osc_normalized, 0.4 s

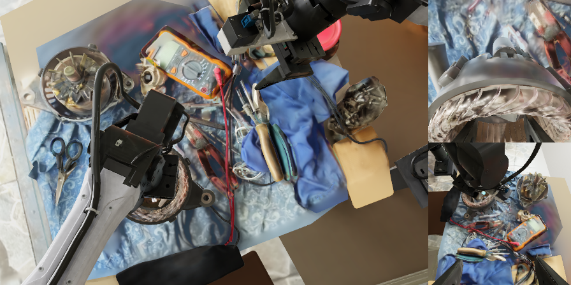R 278 -90 278, 4 69 -73, 100 -7 -1, 76. L 219 117 97, -1 0 -100, -55 -83 1, 49. Camera 85 69 1036, 15 -8 -99, -47 -88 0

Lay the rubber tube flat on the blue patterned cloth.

[0.000, 0.000, 0.000, 0.000, 0.000, 0.000, -0.66, -0.005, 0.004, 0.094, -0.014, 0.011, -0.008, -0.05]
